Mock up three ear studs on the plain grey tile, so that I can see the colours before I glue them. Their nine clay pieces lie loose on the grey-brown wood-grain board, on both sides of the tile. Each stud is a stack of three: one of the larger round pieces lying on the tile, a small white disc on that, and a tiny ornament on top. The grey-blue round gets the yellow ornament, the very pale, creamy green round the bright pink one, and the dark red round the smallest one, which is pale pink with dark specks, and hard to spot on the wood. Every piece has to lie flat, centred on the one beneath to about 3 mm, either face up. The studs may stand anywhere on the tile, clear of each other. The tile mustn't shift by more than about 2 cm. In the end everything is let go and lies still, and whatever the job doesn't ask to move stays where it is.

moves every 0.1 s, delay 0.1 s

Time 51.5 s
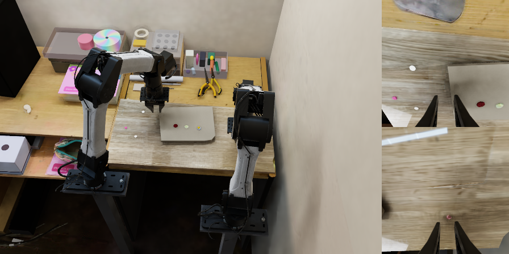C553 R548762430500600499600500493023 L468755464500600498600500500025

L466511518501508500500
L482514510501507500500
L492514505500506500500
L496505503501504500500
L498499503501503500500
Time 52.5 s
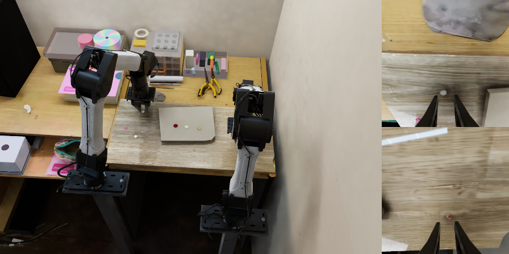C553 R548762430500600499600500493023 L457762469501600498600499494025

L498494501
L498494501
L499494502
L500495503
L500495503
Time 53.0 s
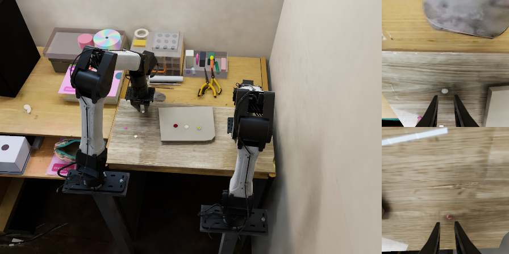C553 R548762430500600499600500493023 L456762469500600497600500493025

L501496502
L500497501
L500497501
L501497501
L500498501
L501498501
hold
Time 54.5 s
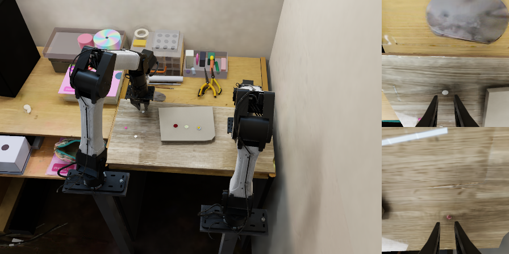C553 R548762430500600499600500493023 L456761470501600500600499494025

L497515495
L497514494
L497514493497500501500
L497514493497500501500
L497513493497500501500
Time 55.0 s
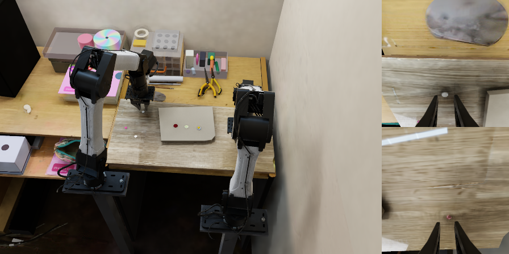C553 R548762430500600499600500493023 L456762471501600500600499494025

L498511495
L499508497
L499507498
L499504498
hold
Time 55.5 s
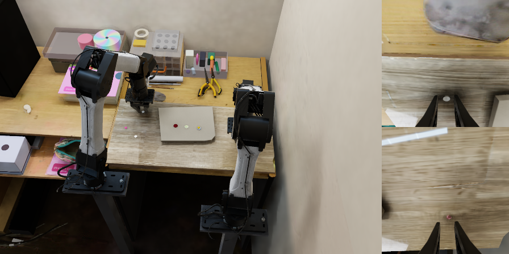C553 R548762430500600499600500493023 L456765470500600499600499494025

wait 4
L499502499
L500501499
hold
hold
hold
L499502499499500500481
L500501499499500500481
L501501499499501500493
L501501498
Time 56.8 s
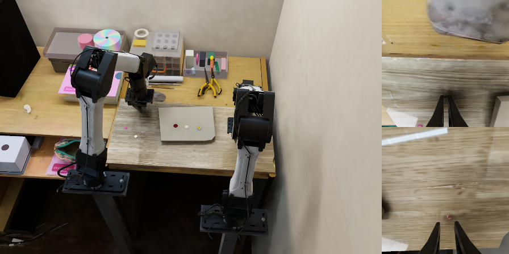C553 R548762430500600499600500493023 L455765470500600499600500494008

L502501498
L502501499
L501489499
L501477499
L513462492
L527449487
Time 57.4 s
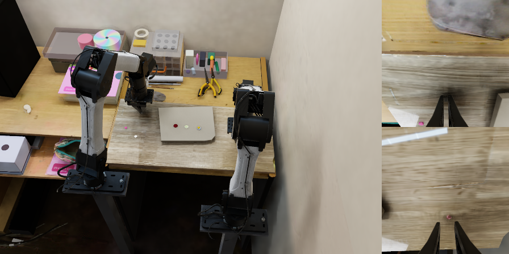C553 R548762430500600499600500493023 L455764469499600497600501493009

L548449475503499499500
L563452464504498498500
L565467460503496498500
L562480461502494498500
L547494472503492498500
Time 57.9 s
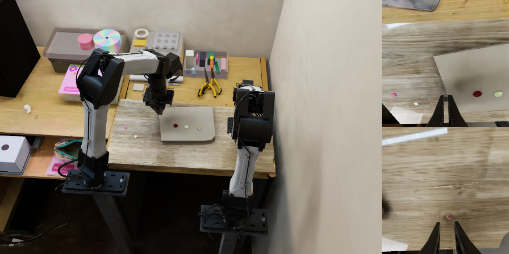C553 R548762430500600499600500493023 L477753457499600496599501486009

L536504481503492498500
L520510493502492499500
L511511499502493499500
L505505502502494499500
L503499502503496498500
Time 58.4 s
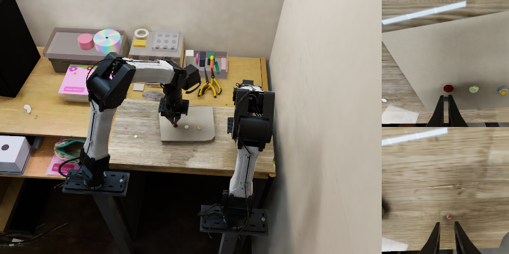C553 R548762430500600499600500493023 L488757449499600496600501490009

L503496502503497498500
L502495501502498499500
L502494502502498499500
L501494502502498499500
L501494502
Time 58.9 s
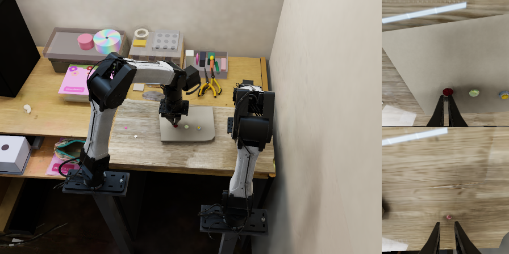C553 R548762430500600499600500493023 L488758450499600497600501492009

L501494502
L501494502
L501494502
L501494502
L501494502
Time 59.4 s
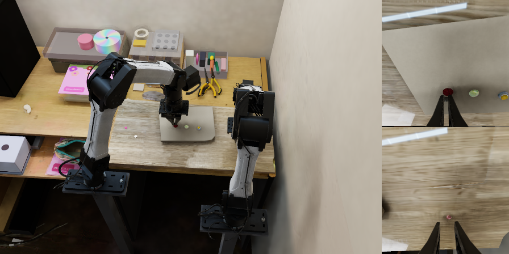C553 R548762430500600499600500493023 L488758450499600497600501494009

L501495502
L501497501
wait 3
L502504499
L502508498
L502510498
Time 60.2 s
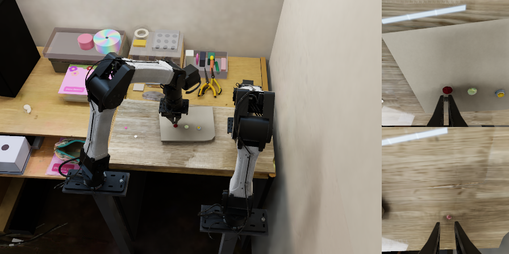C553 R548762430500600499600500493023 L488757450500600499600500494009

L501512498
L498512498
L497511497
L497510497
L496510496
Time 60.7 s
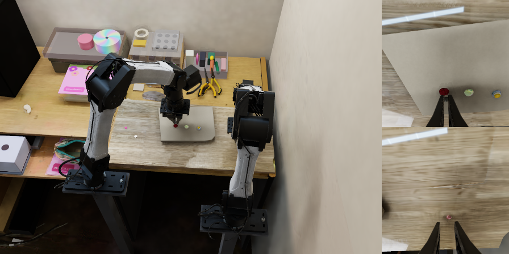C553 R548762430500600499600500493023 L489757450501600500600499493009

L496510496
L496510496
L497509497
L498507498
L498506498
L498506499
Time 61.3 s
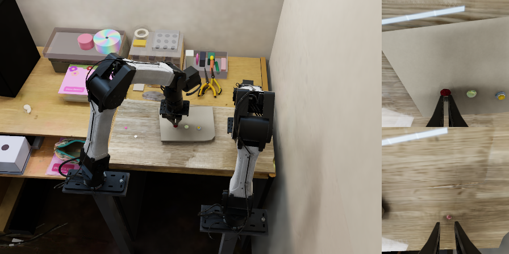C553 R548762430500600499600500493023 L489758450501600499600499494009

L499504499
L499502499
hold
hold
hold
L500500500500500500516
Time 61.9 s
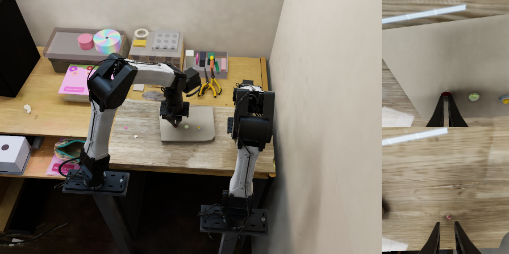C553 R548762430500600499600500493023 L488760449500600499600500494009

L500500500500500500516
L500500500500500500510
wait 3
L500492500
L500484500
L484476496
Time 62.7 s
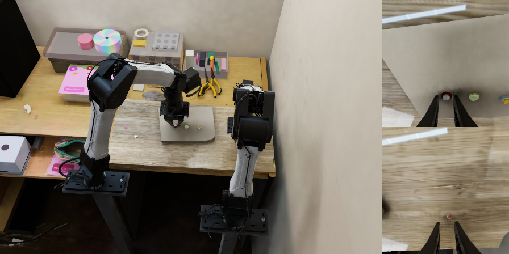C553 R548762430500600499600500493023 L488760449499600498600501494023

L469468494
L446469488
L428474485
L424490483
L430502484501503499500
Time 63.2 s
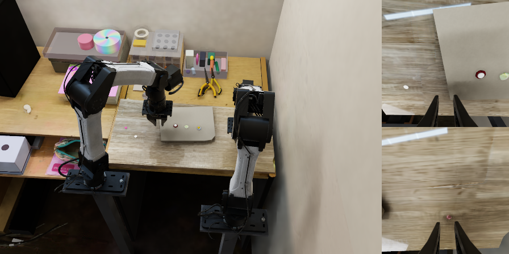C553 R548762430500600499600500493023 L470753444499600498600501497023

L450513489501505498500
L466519496503506497500
L486516504504506497500
L497512508505505496500
L504503511506504496500
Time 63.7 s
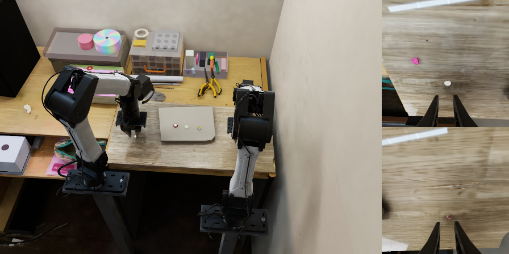C553 R548762430500600499600500493023 L451760437497600494600502496023

L503500509505503497500
L502498507503502498500
L501498505
L501497504
L500497504
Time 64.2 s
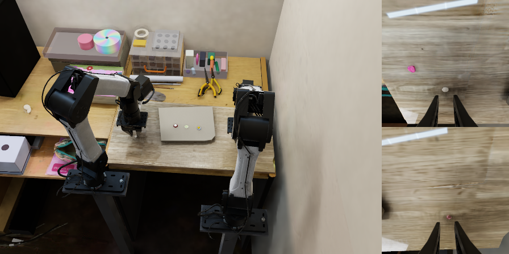C553 R548762430500600499600500493023 L452761439499600497600500494023

L500498504
L500498503
L501498502
L501498502
L501498501
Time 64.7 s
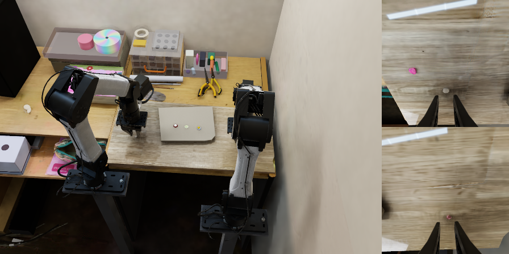C553 R548762430500600499600500493023 L451761439500600498600500493023

L501498501
L501498501
hold
hold
hold
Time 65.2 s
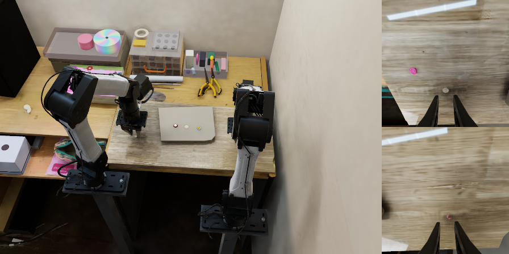C553 R548762430500600499600500493023 L451761440500600498600500493023

L500504500
L499509500
L499511500
L498513498
L498513497
L498513496
L498511495497500501500
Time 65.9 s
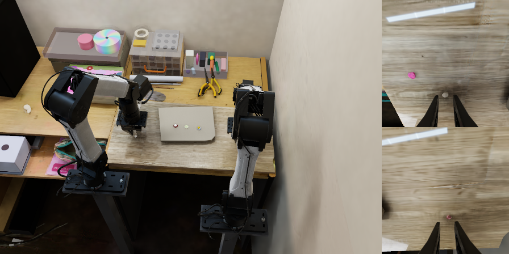C553 R548762430500600499600500493023 L452763441501600501600499493023

L498510495497500501500
L498509495497500501500
L497509494497500501500
L497508494497500502500
L497508493496500502500
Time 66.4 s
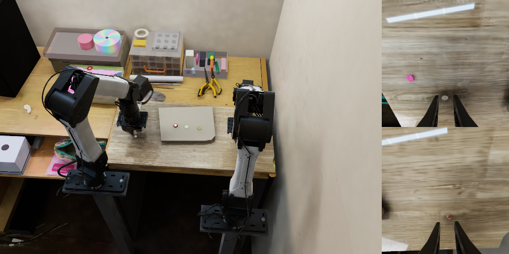C553 R548762430500600499600500493023 L452763441502600501600498493023

L498506495497500501500
L499504496
L499502498
L499502498
L499502498
L499502498
L499502498
L499502498
L499502498
L499502498
L499502498
L499502498
L499502498
L499503498
L499503498499500500483
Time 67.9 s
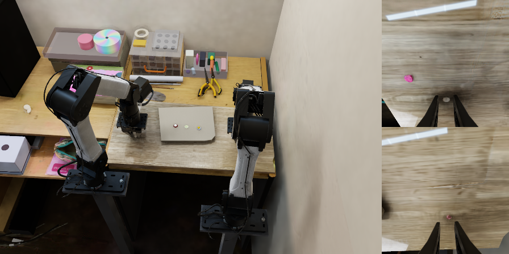C553 R548762430500600499600500493023 L451765440500600499600499493023

L499503497499500500483
L500503498499500500493
L500503497
L500503497
L500503497
L500491497
L500479497
L514465501
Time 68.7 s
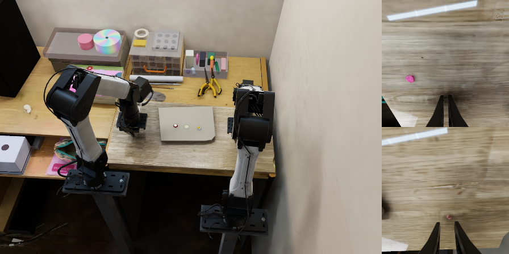C553 R548762430500600499600500493023 L451765440500600499600500494009

L529453507
L552454512
L564463510
L569479506498497502500
L570489506497495502500
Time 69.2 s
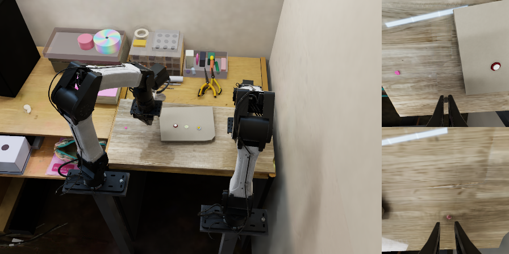C553 R548762430500600499600500493023 L468751445502600501599498489009

L566496507498494502500
L563500509499494501500
L550508507499494501500
L538513504499495501500
L520513501499496501500
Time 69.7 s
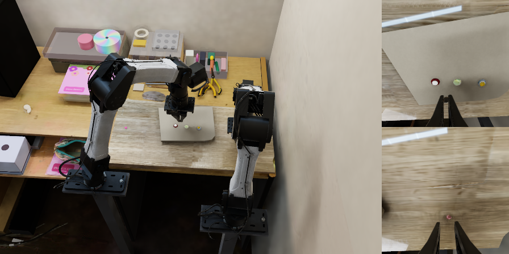C553 R548762430500600499600500493023 L494753449501600499600499490009

L512510501500497500500
L509502502
L508498502
L507498501
L506498500
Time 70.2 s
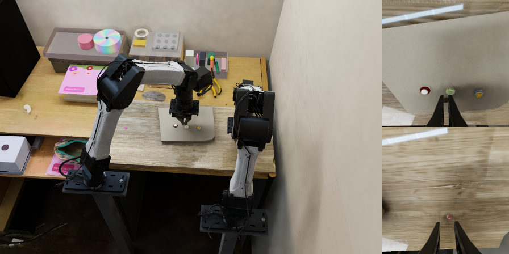C553 R548762430500600499600500493023 L497757449499600498600500493009

L506498500
L506498500
L505498500
L504497501
L502498501
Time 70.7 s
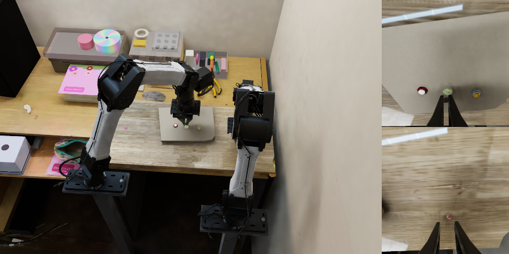C553 R548762430500600499600500493023 L498757449500600499600500493009

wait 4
L499504498
L500508497
L500510497
L499512498
L498510498
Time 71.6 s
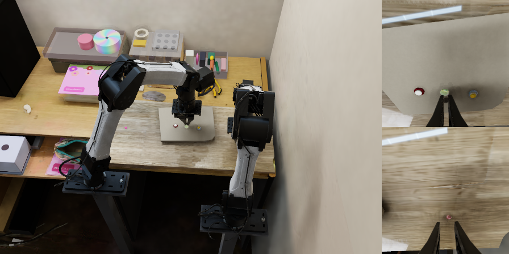C553 R548762430500600499600500493023 L500758449501600499600499493009

L497508498
L497506498
L497505498
L496505497
L496505497
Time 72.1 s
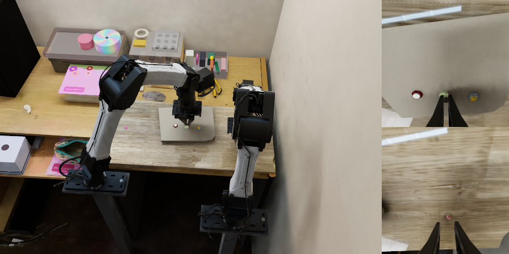C553 R548762430500600499600500493023 L500759449501600499600499493009

L497504498
hold
hold
hold
hold
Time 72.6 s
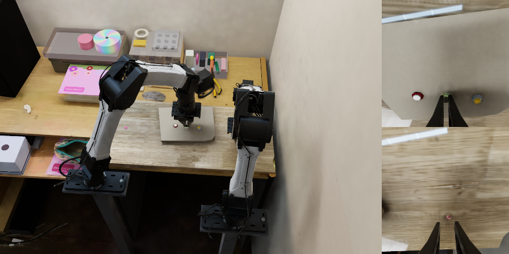C553 R548762430500600499600500493023 L499760449500600499600500493009

hold
L499500500500500500515
L500499500500500500515
L500499500500500500511
hold
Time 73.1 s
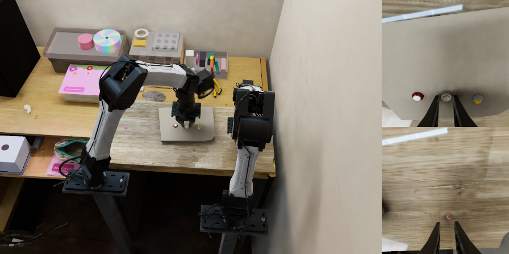C553 R548762430500600499600500493023 L499760449500600499600500493023

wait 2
L500491500
L500483500
L481476501
L463470503
L436470503
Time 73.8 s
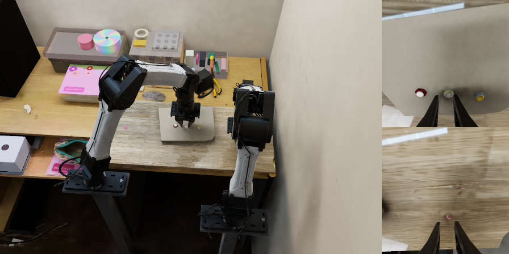C553 R548762430500600499600500493023 L496759448499600498600501494023

L418473506
L411483505
L413492505501504499500
L419502504502506499500
L426507506503507498500
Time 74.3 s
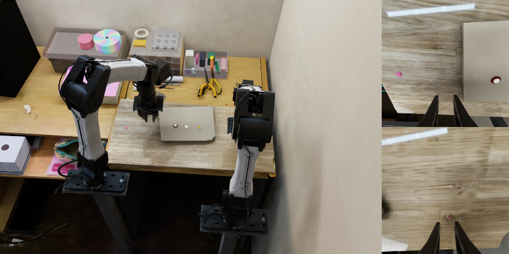C553 R548762430500600499600500493023 L462753448499600496600501500023

L444513507504509498500
L459516508504509498500
L479516509505509498500
L490513509505508498500
L497507509505506498500
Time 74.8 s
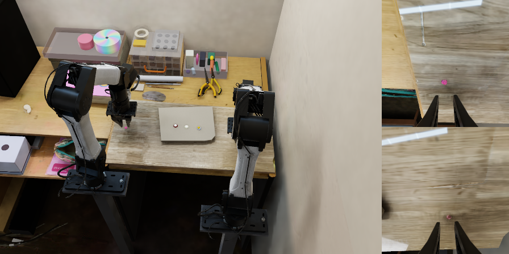C553 R548762430500600499600500493023 L441759448500600495600500498023

L499503508504504499500
L499502506503502499500
L499501504
L498501503
L498501502
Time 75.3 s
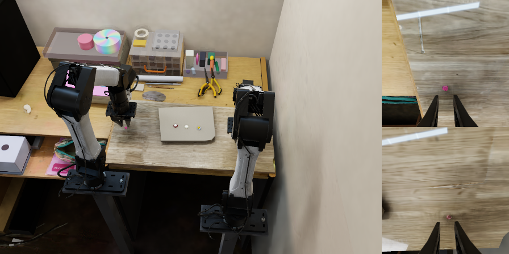C553 R548762430500600499600500493023 L441761449500600497600499494023

L499500502
hold
hold
hold
L500505501
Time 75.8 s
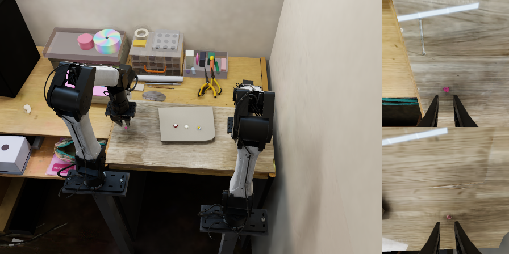C553 R548762430500600499600500493023 L441761450501600498600499493023

L500509501
L500512501
L501511500
L501508501
L501506502
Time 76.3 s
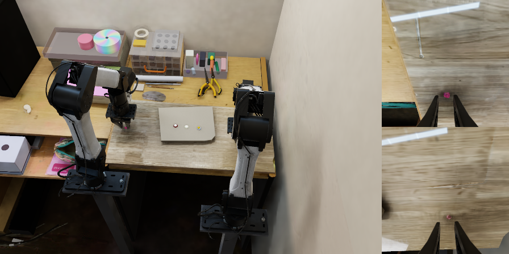C553 R548762430500600499600500493023 L441764450501600498600499494023

L501504501
L501503500
L500502499
hold
hold
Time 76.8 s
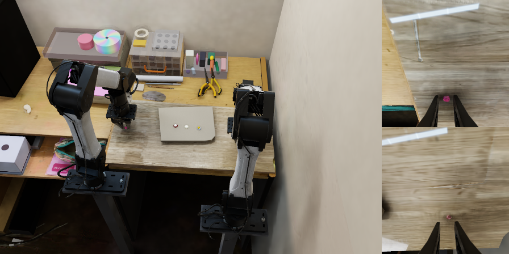C553 R548762430500600499600500493023 L441765450501600499600499493023

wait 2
L500501500499500500477
L500501499499500500477
L501501500499500500493
L501501500499500500494
L501501500499500500494
hold
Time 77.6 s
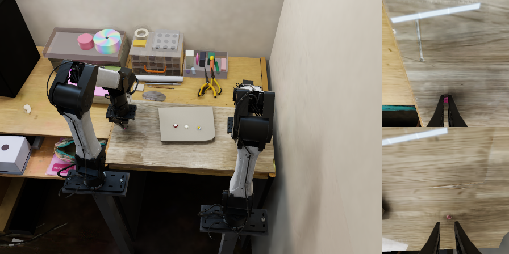C553 R548762430500600499600500493023 L440765450500600499600500494008

L501489500
L501477500
L519463500
L537452501
L562453500503500499494
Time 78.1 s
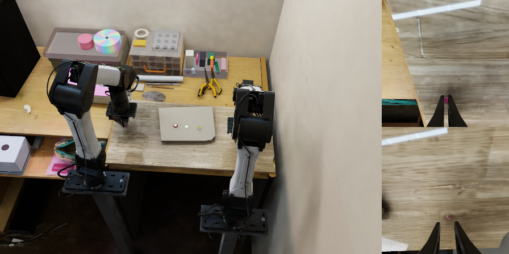C553 R548762430500600499600500493023 L443761450499600496600500493008

L576459496502498499494
L582472492501495500494
L583485491499493501494
L577496492498491502494
L573500495499491501494
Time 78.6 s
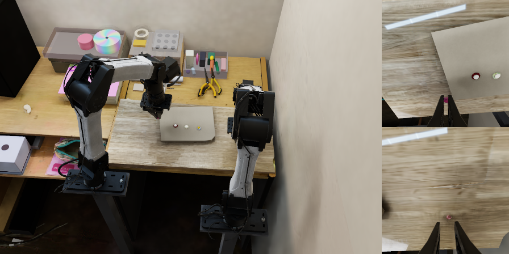C553 R548762430500600499600500493023 L477750450501600499599499486008

L558505497500491501494
L544509498501493501494
L524509498501494501494
L513508500502495500494
L507501502502496499494
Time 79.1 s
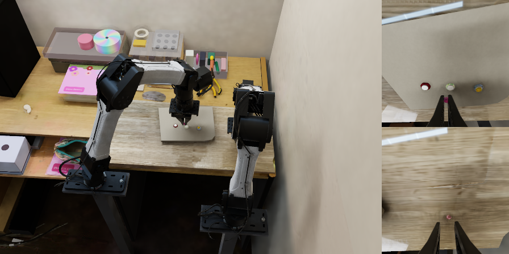C553 R548762430500600499600500493023 L497756448499600496600501490008

L505497504503497499494
L503496503502498499494
L503496503
L502495502
L502495502
L502495502
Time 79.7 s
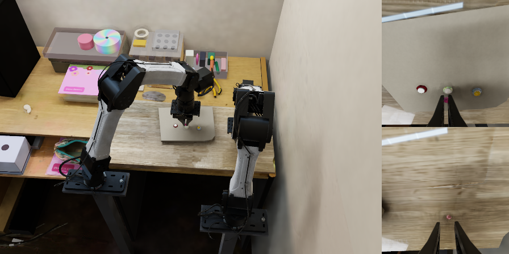C553 R548762430500600499600500493023 L498757448500600497600500493008

L502495502
L502495503
L501496503
L500496502
L499497501
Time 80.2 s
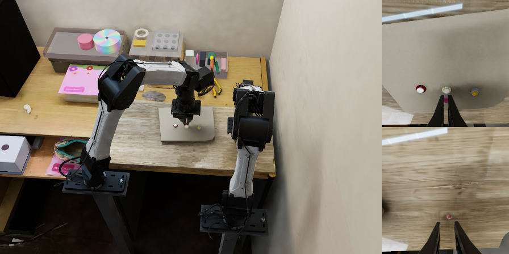C553 R548762430500600499600500493023 L499757449500600498600500494008

L500498501
L500498501
L500498500
L500498500
L500498500
L500498500
L500498500
L500498500
hold
L501502499
L502506499
L501508499
L501510499
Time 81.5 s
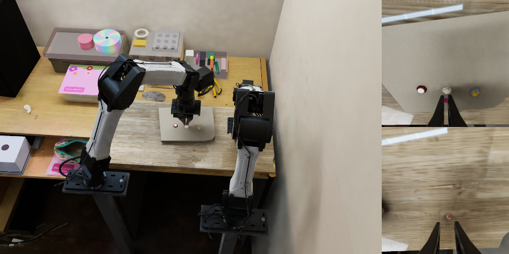C553 R548762430500600499600500493023 L499757449500600498600500494008

L500510498
L499510497
L498510496
L498510496
L497510496
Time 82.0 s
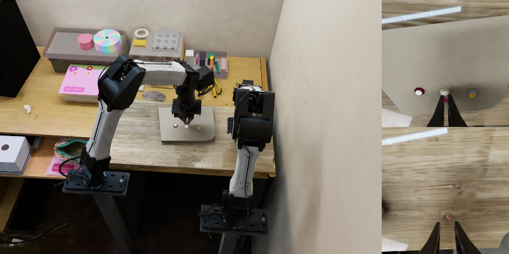C553 R548762430500600499600500493023 L500757450501600499600499494008

L497510496
L497509496
L499506498
L500505499
L500504500
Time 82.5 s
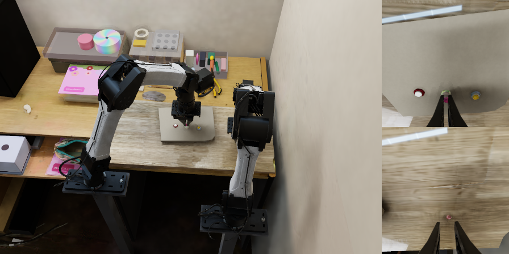C553 R548762430500600499600500493023 L499758449501600499600499494008

L499503499
L499503499
L499503499
L499503499
hold
hold
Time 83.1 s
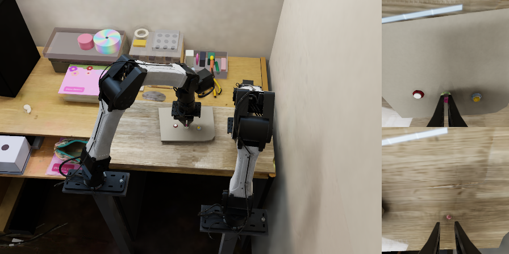C553 R548762430500600499600500493023 L499759449500600499600500494008

hold
hold
L500500500500500500540
L500500500500500500540
L500500500500500500530
L500500500500500500505
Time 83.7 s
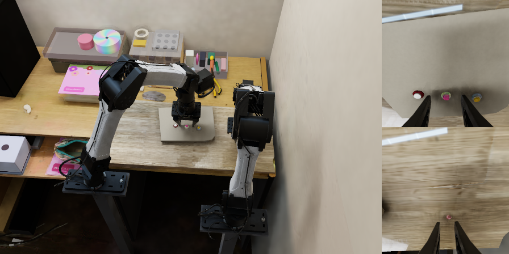C553 R548762430500600499600500493023 L499759449500600499600500494047

hold
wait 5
L500492500
L500484500
L487473500
L476463502
